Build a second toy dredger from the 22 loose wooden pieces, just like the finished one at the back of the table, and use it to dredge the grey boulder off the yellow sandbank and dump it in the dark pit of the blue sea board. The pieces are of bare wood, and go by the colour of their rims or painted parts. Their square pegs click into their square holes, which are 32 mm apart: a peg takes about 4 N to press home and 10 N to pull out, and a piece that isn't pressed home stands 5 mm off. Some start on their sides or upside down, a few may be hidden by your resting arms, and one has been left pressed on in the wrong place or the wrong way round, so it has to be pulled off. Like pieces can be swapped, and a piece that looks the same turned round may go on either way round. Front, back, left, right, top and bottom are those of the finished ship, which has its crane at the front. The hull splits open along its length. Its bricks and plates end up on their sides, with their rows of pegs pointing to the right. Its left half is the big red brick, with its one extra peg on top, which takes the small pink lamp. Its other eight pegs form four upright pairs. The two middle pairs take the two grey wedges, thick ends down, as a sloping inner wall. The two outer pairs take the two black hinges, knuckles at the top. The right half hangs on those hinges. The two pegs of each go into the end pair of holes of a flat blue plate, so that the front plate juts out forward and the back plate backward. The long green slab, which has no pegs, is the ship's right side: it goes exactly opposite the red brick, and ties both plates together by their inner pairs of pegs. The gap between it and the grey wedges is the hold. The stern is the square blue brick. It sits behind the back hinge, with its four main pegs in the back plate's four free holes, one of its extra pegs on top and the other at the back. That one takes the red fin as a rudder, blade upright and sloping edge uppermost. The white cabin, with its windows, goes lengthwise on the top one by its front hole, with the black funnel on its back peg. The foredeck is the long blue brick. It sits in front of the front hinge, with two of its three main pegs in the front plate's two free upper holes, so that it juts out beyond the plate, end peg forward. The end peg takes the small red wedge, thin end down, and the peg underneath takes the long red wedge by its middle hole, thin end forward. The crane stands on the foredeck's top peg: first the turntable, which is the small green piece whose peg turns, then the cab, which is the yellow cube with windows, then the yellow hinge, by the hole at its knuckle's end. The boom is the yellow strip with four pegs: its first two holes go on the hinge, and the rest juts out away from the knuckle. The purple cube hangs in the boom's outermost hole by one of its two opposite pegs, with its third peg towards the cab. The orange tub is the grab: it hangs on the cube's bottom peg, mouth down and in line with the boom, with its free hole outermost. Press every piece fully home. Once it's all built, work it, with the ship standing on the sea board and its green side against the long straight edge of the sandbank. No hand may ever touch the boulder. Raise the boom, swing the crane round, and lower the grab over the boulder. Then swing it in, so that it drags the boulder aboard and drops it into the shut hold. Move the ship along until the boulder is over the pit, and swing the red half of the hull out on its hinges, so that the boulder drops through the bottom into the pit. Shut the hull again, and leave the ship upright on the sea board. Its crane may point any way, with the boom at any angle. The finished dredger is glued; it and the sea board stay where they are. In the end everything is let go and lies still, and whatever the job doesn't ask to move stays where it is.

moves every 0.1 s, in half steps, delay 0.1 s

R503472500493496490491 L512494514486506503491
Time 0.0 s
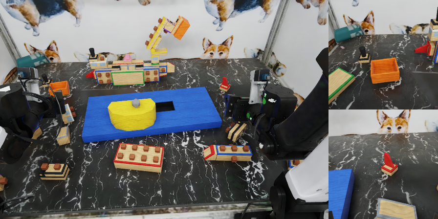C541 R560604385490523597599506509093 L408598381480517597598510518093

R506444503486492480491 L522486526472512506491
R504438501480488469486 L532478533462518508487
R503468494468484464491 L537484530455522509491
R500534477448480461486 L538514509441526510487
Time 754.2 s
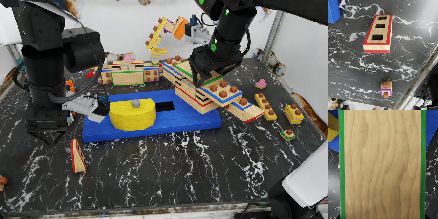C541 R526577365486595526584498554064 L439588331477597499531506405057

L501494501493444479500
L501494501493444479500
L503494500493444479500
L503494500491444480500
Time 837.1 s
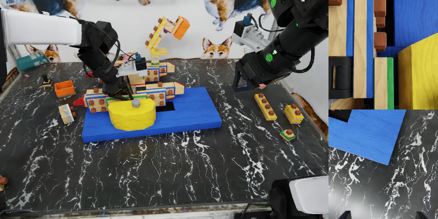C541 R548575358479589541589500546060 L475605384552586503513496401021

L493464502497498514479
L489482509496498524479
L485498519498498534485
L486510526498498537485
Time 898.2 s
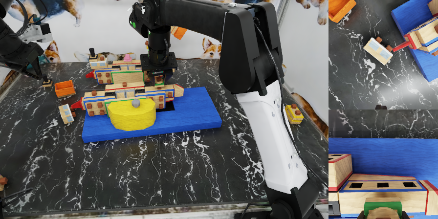C541 R495599394497598521599499516030 L415580375515595528593496464000

hold
hold
hold
hold
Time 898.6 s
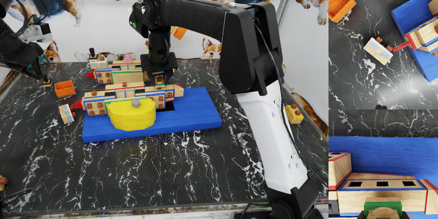C541 R495599393497598520599499517030 L415580375515595528593496464000

hold
R499500501
R500504503
R501506501
R500508500
R500508500
R499508501
R499510501
R497510503
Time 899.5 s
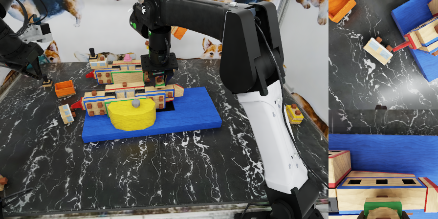C541 R496599393498598519599499517030 L415580375515595528593496464000

R496512504
R497512506
R497512506
R497510506
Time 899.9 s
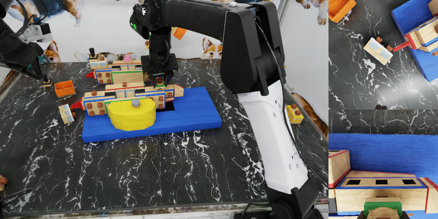C541 R496600393497598519599499517030 L415580375515595528593496464000

R496512504
R496512504
R496512504
R496510504
R496512504
R497510506
R497510506
R497510506
R496510504
R496510504
R497510503
R497512503
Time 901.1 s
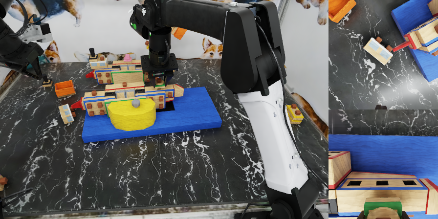C541 R496600393497598520599500517030 L415580375515595528593496464000

R499512501
R499510501
R499510501
R500510500
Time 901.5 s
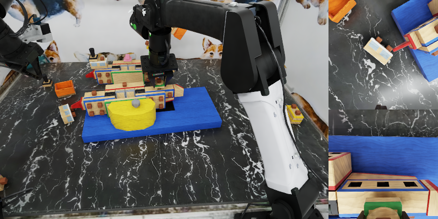C541 R495600393497598520599500517030 L415580375515595528593496464000

R500510500
R500510500
R500510500
R500510500
R500510500
R500508500
R500506500
R500504500
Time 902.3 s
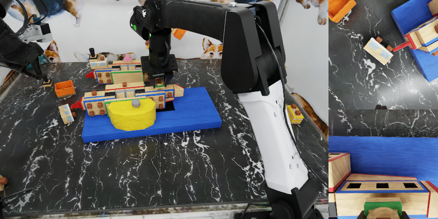C541 R495601393497598521599500517030 L415580375515595528593496464000

R500504500
R504520493493500496490
R507532487489500495490
R510542481486500492490
R510546479484500490490
R510544479484500490490
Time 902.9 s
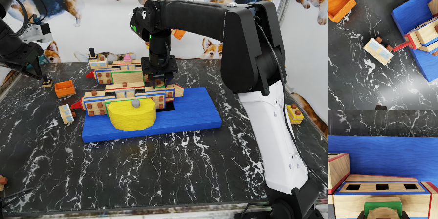C541 R496602393497598520599499517030 L415580375515595528593496464000

R514548477483500489490
R517552474480500489490
R516552471479500488490
R516556469477500486490
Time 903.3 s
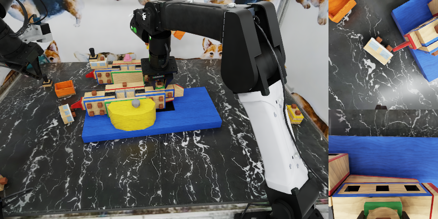C541 R496603393497598520599500517030 L415580375515595528593496464000

R518558467476500485490
R519560466476500485490
R521560467476500485490
R521560467476500485490
R521560467476500485490
R521560467476500485490
R521560467476500485490
R521560467476500485490
R521560467476500485490
R521560467476500485490
R521560467476500485490
R519560466476500485490
R522566463473500485490
R525570460471500484490
R525576457470500482490
R526580453467500479490
R526582453467500479490
R527580454467500479490
R527580454467500479490
R527580454467500479490
R527580454467500479490
R529580453467500479490
R529580453467500479490
R527580454467500479490
R527580454467500479490
R527580454467500479490
R527580454467500479490
R527580454467500479490
R527580454467500479490
R525570460470500482490
R522560466476500485490
R518550470479500488490
R514540477483500489490
R510530481487500493490
R507520487491500494490
R504508493494500497490
R500500500500500500490
R499500499500500500521
R500500497499500499521
R501500496497500500519
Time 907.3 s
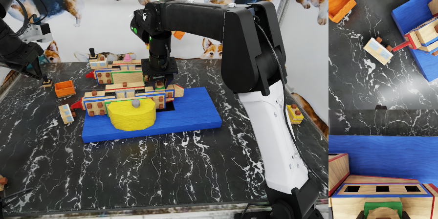C541 R495603393497598520599500517050 L415580375515595528593496464000

hold
hold
hold
hold
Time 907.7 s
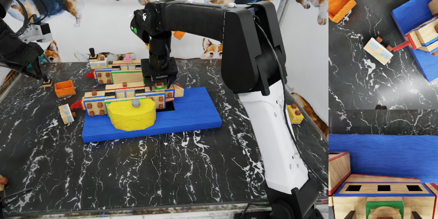C541 R495603393496598519599501517050 L415580375515595528593496464000

hold
hold
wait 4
R499484499
R501468496
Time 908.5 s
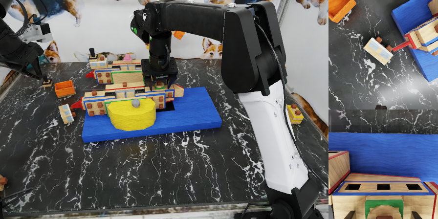C541 R496603392497598519599500517050 L415580375515595528593496464000

R500454494
R501450493
R535442501501496493500
R570436511501490487500
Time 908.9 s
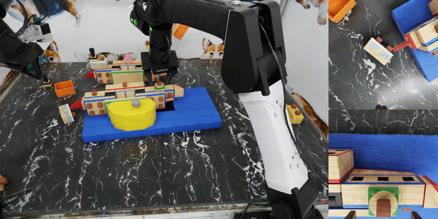C541 R496594392496598520598500518050 L415580375515595528593496464000

R592448517501486482500
R608460521501486479500
R608468515502484477500
R602472509502482477505
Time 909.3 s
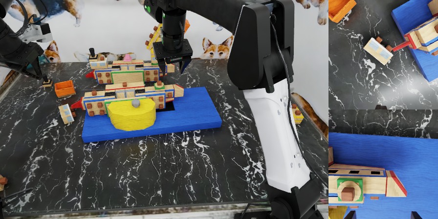C541 R511588396502598519597493523051 L415580375515595528593496464000

R601478505502480477505
R601484505500482477500
R602490504498482476500
R602492501498482476500
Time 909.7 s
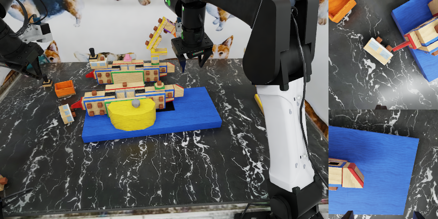C541 R526586397509598518594485530055 L415580375515595528593496464000

R602492495498480476500
R602490493497480477500
R599490493498480479500
R597494491495480479500
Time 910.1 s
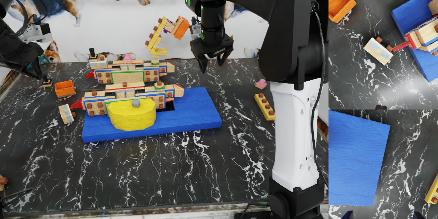C541 R540585395516597516590479537055 L415580375515595528593496464000

R596498487495480479500
R595500486495480479500
R594500483494480480500
R592500480494480480500
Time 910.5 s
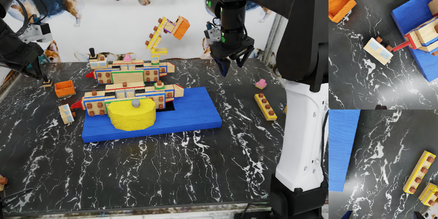C541 R556586391523596512585474546055 L415580375515595528593496464000

R592502477493480479500
R590504473491480480500
R589506469488480480500
R589506466488480480500
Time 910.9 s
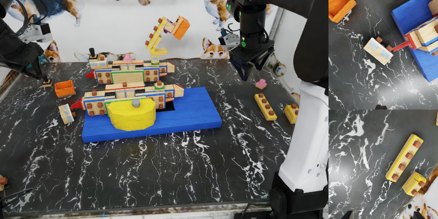C541 R568587386529595509580471553055 L415580375515595528593496464000

R587508462487480482500
R584510456486480483500
R581512453486480483500
R577514452484478482500
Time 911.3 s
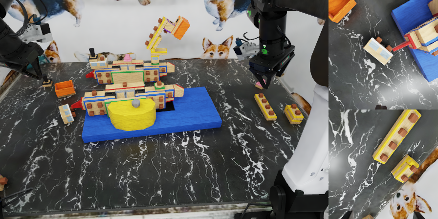C541 R582589377535594503573471562055 L415580375515595528593496464000

R573516448483478483500
R573516445481480485500
R571518444480480486500
R567520439480480486500
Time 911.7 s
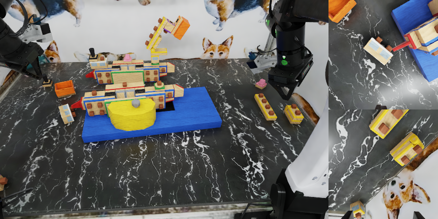C541 R593592367540592497566474570055 L415580375515595528593496464000

R562522435479480488500
R560524432477480489500
R557526433477482489500
R554528430476482491500
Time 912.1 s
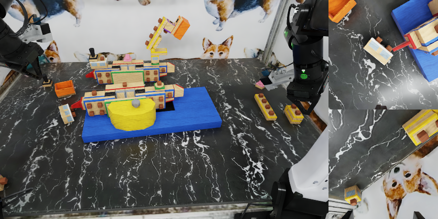C541 R601596356543590490560480577055 L415580375515595528593496464000

R550530428476482491500
R544532426476482493500
R541534426474482495500
R537532430474482495500
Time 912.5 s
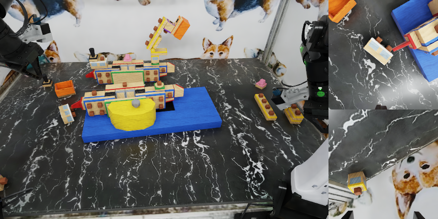C541 R607600345544588483556488582055 L415580375515595528593496464000

R529524450480484495500
R522524460484486496500
R519524466487488496500
R516526463487492496500
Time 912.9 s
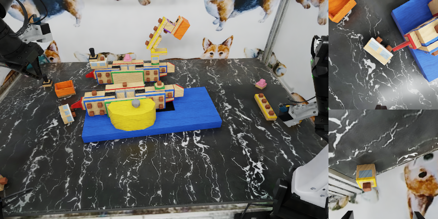C541 R610604338545587479551494586055 L415580375515595528593496464000

R515524467487494496500
R514520474490494496500
R512516476491496497500
R511514477493496496500
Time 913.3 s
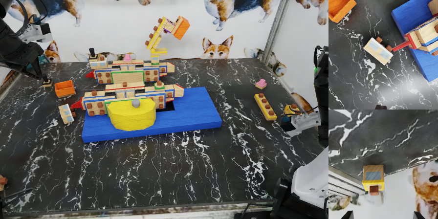C541 R611607334546586477548497587055 L415580375515595528593496464000

R511514477491496497500
R509514476490496496500
R508514477490498496500
R507510481493498496500
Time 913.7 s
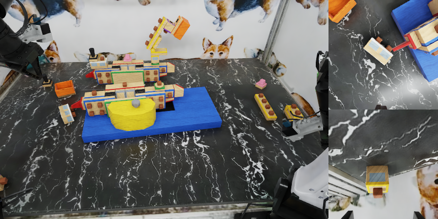C541 R612609332546585476547499588055 L415580375515595528593496464000

R507506484494500497500
R507504487494500497500
R505504489494500497500
R503504489494500497500
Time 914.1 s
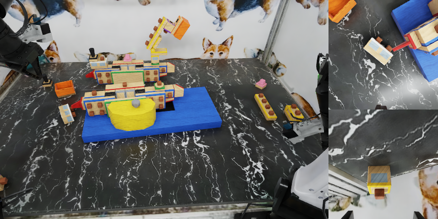C541 R612609331547585477547499588055 L415580375515595528593496464000

R503504489494500497500
R504504487494500497500
R504504487494500497500
R503504489494500497500
R504504487494500497500
R504504487494500497500
R504504487494500497500
R503504486494502497500
R503504486494502497500
R503504489494502497500
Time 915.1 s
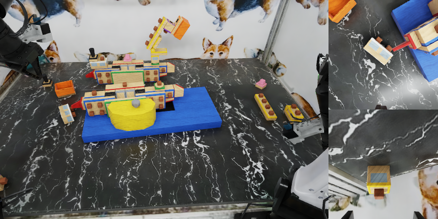C541 R612609331547585476547499589055 L415580375515595528593496464000

R501502490
R501504490
R501504490
R501504490
R501504490
R500504492
R500504492
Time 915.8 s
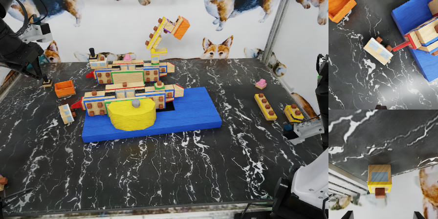C541 R612609331548584475547499589055 L415580375515595528593496464000

R500502494
R500502494
R499502496
R508518491
R518534487
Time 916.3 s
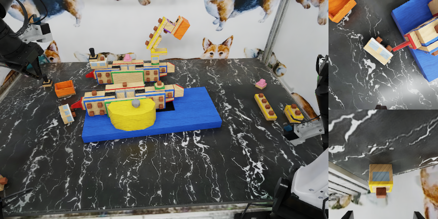C541 R613610330548584475547500588055 L415580375515595528593496464000

R525546485
R528546491
R524534501
R521528504
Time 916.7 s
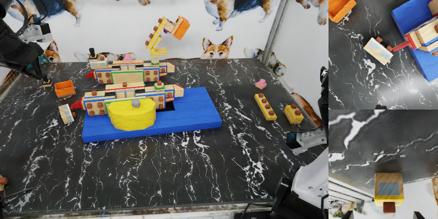C541 R616616327547584473549500587055 L415580375515595528593496464000

R518526504
R517528500
R514526497
R511522500
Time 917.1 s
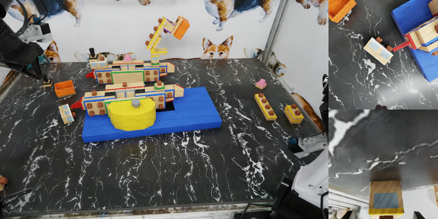C541 R618619326548584474548500587055 L415580375515595528593496464000

R511520500
R511520500
R510518498
R506516500
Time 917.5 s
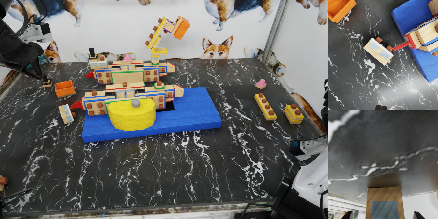C541 R620621326548584474548499588055 L415580375515595528593496464000

R504514501
R500512500
R500510500
R499510499
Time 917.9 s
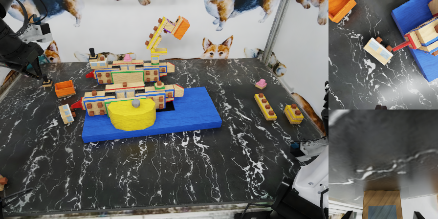C541 R620622326549584475548499588055 L415580375515595528593496464000

R499510499
R499510499
R499510499
R497510497
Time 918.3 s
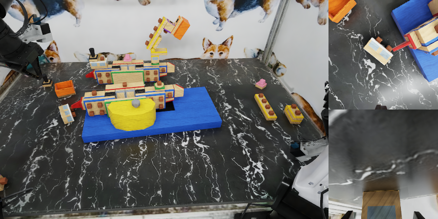C541 R621622326549584475548499588055 L415580375515595528593496464000

R497508497
R499504499
hold
hold
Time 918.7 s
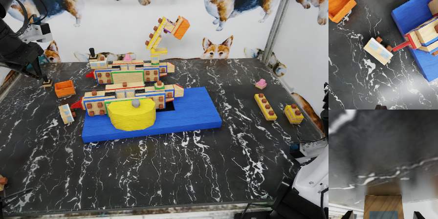C541 R620623326548584474547500588055 L415580375515595528593496464000

R500502500499500501460
R500502500499500501460
R500500500500500500463
R500500500500500500469
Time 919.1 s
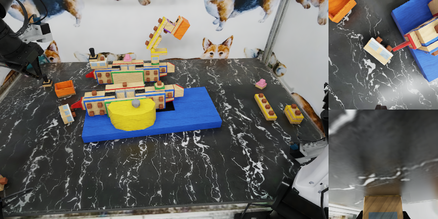C541 R620623326548584474547500588032 L415580375515595528593496464000

R500500500500500500469
R500500500500500500469
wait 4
R500488500
R500476500
R500456500
R501438501
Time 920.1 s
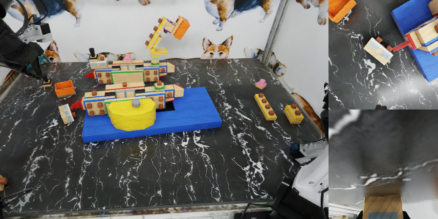C541 R620622325547584473547502588031 L415580375515595528593496464000

R505404521513504501490
R502384535523510502490
R489390543534516505490
R475410543541520509490
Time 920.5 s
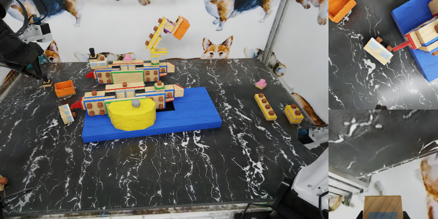C541 R623605332549585482550489586031 L415580375515595528593496464000

R460434539544522515490
R456442543547524518490
R457442550553526517490
R457440556555526517490
